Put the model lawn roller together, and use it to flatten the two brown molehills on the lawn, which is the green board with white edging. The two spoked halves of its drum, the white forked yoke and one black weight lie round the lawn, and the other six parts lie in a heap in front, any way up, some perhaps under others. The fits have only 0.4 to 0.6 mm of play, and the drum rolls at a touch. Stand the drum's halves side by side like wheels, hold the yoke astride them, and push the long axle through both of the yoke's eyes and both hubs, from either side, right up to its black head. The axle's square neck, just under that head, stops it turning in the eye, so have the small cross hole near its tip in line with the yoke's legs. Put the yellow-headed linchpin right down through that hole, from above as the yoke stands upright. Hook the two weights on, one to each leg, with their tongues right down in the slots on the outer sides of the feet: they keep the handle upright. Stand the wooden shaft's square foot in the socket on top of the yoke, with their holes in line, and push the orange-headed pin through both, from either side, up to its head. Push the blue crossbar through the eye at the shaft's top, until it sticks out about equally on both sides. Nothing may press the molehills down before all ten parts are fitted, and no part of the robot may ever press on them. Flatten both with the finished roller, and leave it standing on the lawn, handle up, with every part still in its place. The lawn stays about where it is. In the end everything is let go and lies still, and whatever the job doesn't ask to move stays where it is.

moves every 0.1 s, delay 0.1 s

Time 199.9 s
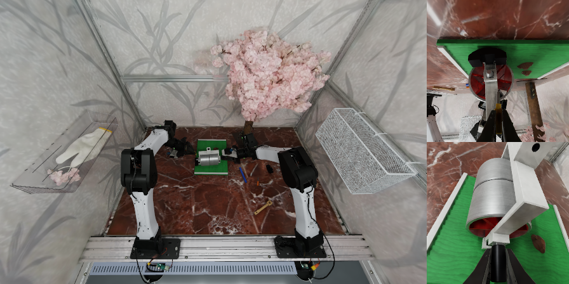C551 R509687369414549510492467594016 L470676368568573506494497600009

L503502495497500498492
L502499498
hold
hold
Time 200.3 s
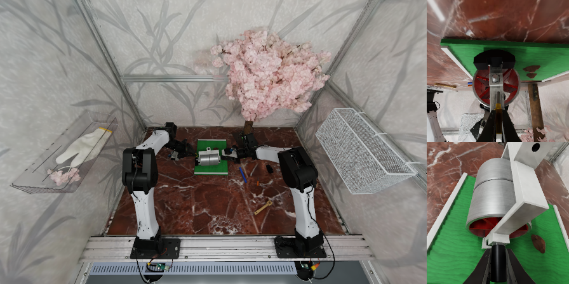C551 R509687369414549510492467594016 L471676367570571504494500600009

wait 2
R497500499
R494499498
R494499498
R495500498
R495499498
R495499498
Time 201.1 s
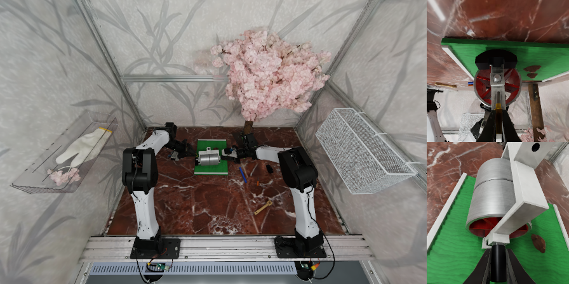C551 R509687369414550510493468594016 L471676366570571504494500600009

R495499498
R495499498
R495499498
R496500498
R497500498
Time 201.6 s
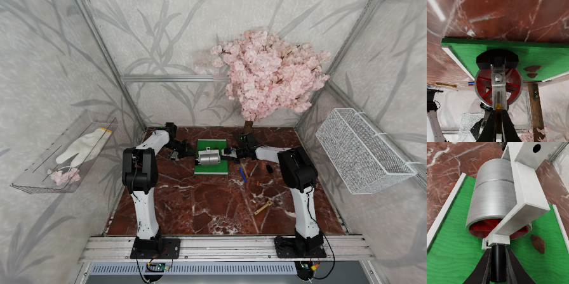C551 R508687369414550511493467594016 L471676366570571504494500600009

R498500498
R499500498
R499500498
R499500498
R499500498
R499500498
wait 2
L496501501
L493501501
L492502501
L493502500501501501492
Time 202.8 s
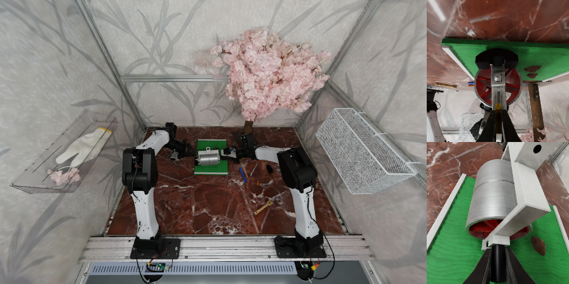C551 R508687369414550511493467594016 L471676366570571504495500600009

L493502501
L494502501
L495502501
L495501501
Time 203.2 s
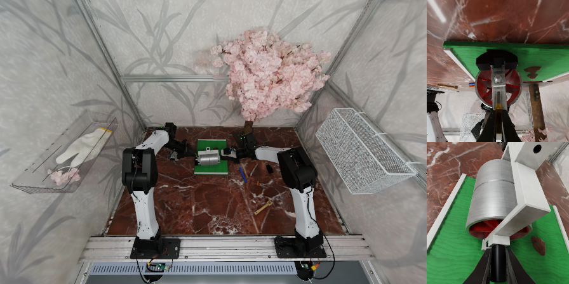C551 R508687369414550511493467594016 L470676366570572504495499600009

L495501501
L496501501
L498501501
hold
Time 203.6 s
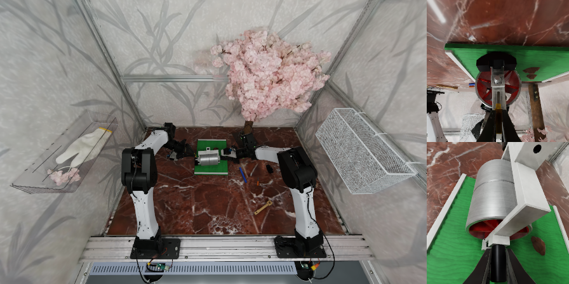C551 R508687369414550511493467594016 L469677366569572504495499600009

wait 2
L502503500
L505506500500501499492
L505507500
L504508500
L503508499
L503506499
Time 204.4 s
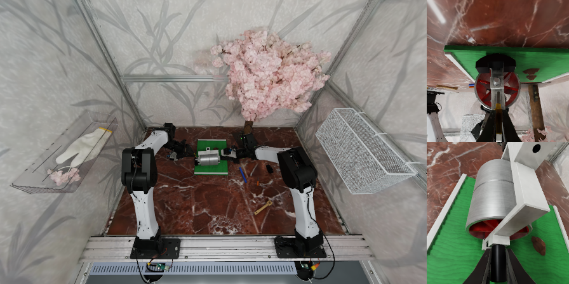C551 R508687369414550510493467594016 L469678366569572504495499600009

L504504500
L504503500
L504503500
L503503500
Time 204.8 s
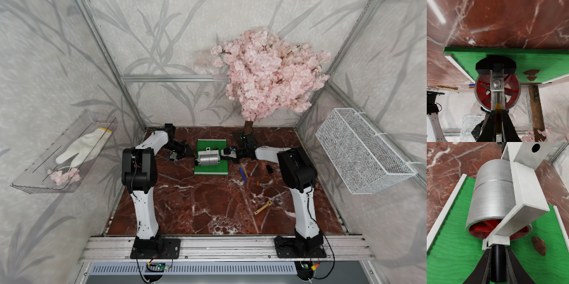C551 R508687369414549510493467594016 L469678366569572504495499600009

L502502500
L502501500
L502500500
L502499499
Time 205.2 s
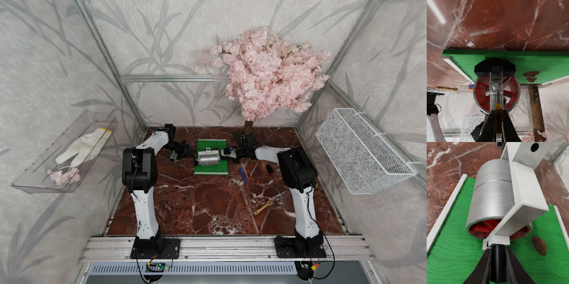C551 R508687369414550510492467594016 L469679367569572504495499600009

L502499499
L502499499
hold
hold
hold
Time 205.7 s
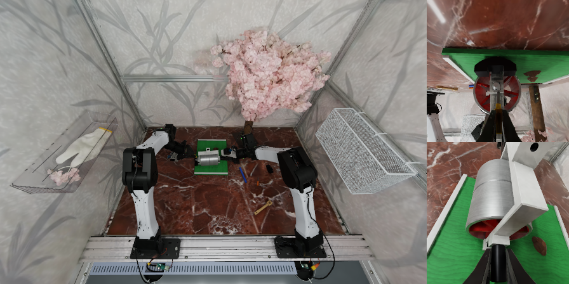C551 R508687369414550510492467594016 L470679366570571504496499600009

hold
hold
hold
L499499499499499500492
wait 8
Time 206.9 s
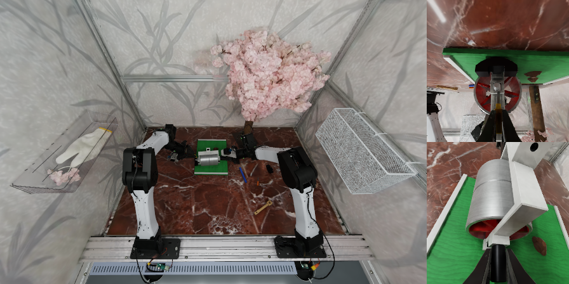C551 R508687369414550510492468594016 L470679366570571503495500600009

L500500499
L500501499500501500492
L500502500
L500502500
L500503501
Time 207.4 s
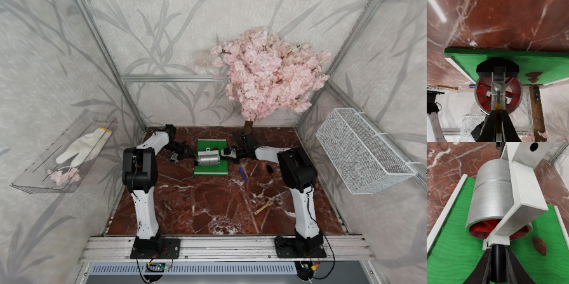C551 R508687369414550510492468594016 L470679366570571503495500600009

L500503501
L500503501
L500503501
L500503501
L500503501
L500503501
L500503501
L500503501
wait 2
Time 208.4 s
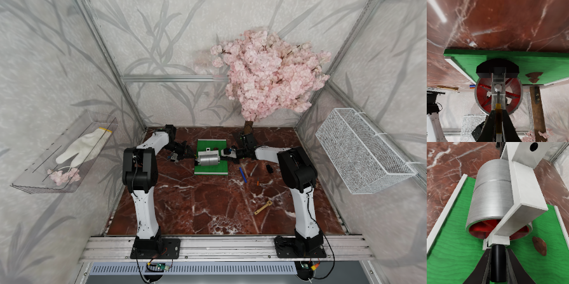C551 R508687369414550510492468594016 L470680366570571503496500600009

hold
hold
hold
hold
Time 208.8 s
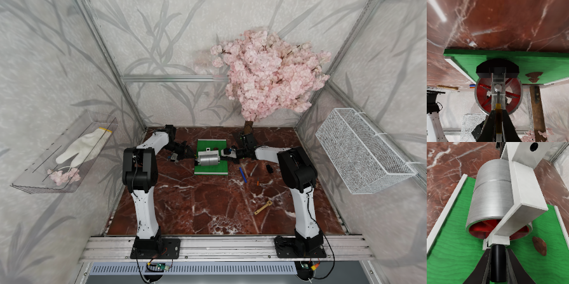C551 R508687369414550510492468594016 L470680366571571503496500600009

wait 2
L497502501
L495502501
L495502500
L496502500
L497502500
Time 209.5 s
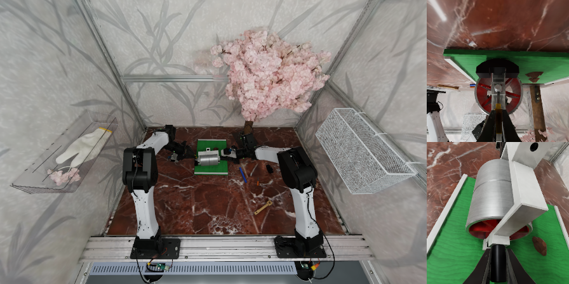C551 R508687369414550510492468594016 L470680366571570502496500600009

L497502500
L497502500
L497502500
L497502500
L497502500
L497502500
L498501500
L498501500
L498501500
L498501500
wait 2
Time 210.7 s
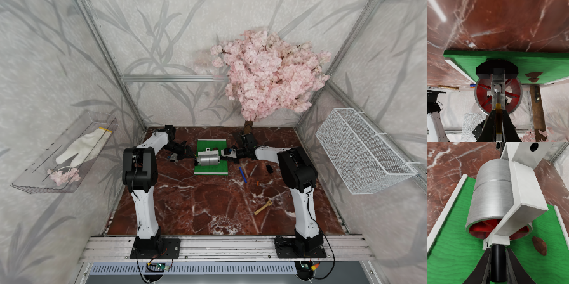C551 R508687369414550510492468594016 L469680366571570503496500600009

hold
L502500500499500506492
L504500499499500512492
L505501500499500515492
L504499501499499516492
L504499500499499515492
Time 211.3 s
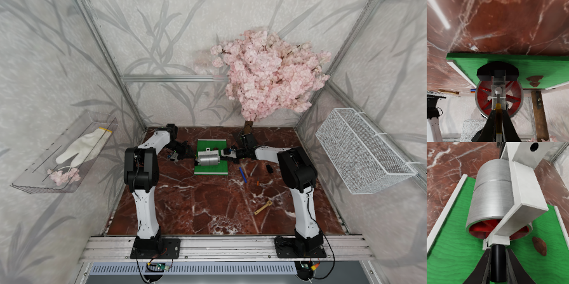C551 R508687369414550510492467594016 L470680366563578501497501600009

L505499500499499514492
L504500500499499512492
L504500501499499510492
L503499501500499506492
